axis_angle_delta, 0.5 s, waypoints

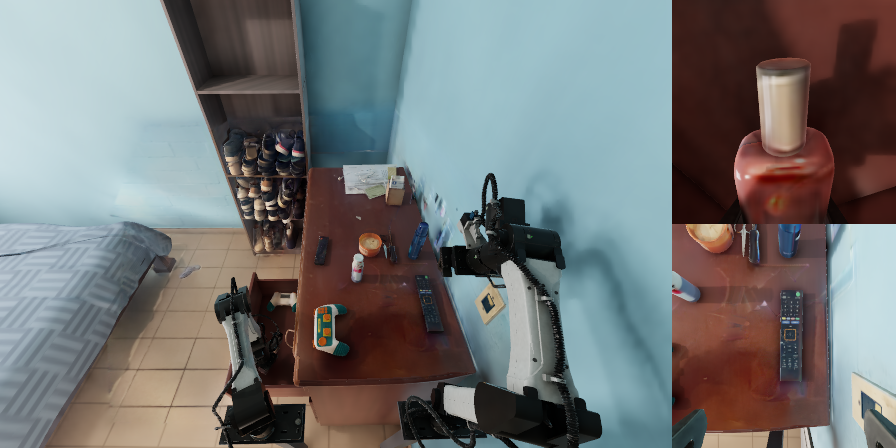R 270 -274 305, 45 1 -89, -3 -100 -2, 94. L 248 336 -369, -2 0 -100, -49 -87 1, 39. Camera -96 43 839, 70 -1 -72, -2 -100 0

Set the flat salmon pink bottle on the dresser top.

right position: 0.0 0.0 0.0
left position: 2.3 -4.5 19.7; rotation: -0.01 0.29 0.96 11.6; gripper: 2.8
